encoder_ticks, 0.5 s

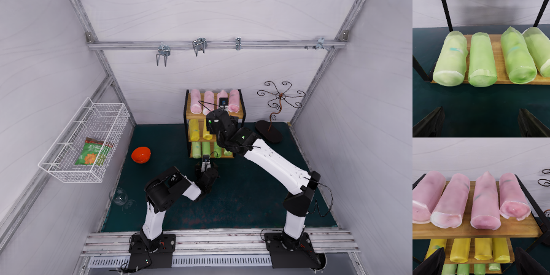R joints 50 108 120 -41 48 22, 409 -7 395, 95 -2 -32, -2 -100 0, 80. L joints -48 114 42 45 -43 -19, 380 61 64, 95 -2 -33, -3 -100 -1, 79. Camera -133 60 892, 65 0 -76, -1 -100 -1
2620,3272,3411,1579,2590,2300,80,1506,3343,2527,2558,1561,1833,79

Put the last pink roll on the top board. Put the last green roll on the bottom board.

2657,3244,3400,1527,2635,2341,80,1504,3308,2501,2575,1586,1848,80
